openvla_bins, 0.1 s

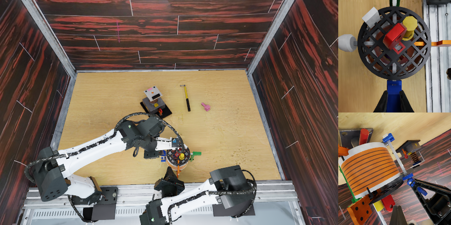R 1 234 765, -1 -57 82, -86 -42 -30, 0. L -32 170 804, 42 47 78, -2 86 -51, 17. Camera 936, 1 -50 -86

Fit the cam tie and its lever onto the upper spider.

128 127 129 128 130 126 0 128 128 128 128 128 128 0
